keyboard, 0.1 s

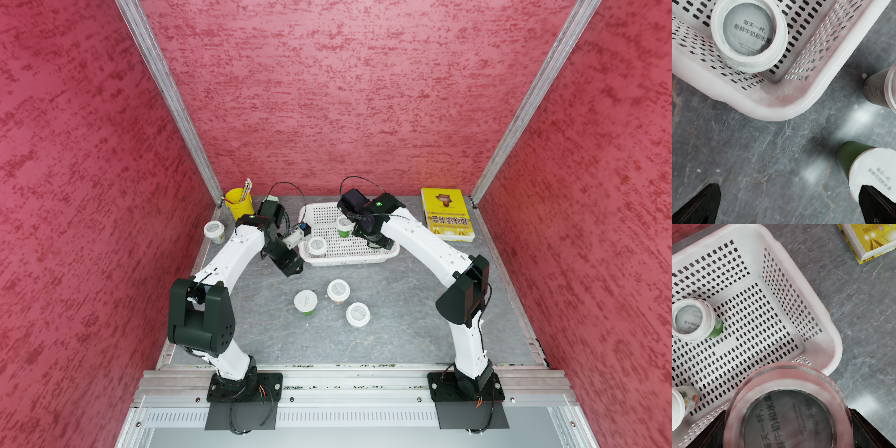R 132 677 502, 24 85 47, 89 1 -46, 71. L -136 748 450, 28 94 18, 64 -4 -77, 93. Camera 891, 1 78 63, 100 -1 0

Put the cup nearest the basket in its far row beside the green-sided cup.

R> d3 f2 w24 i1 q4 x4 L> d23 f1 s13 e5
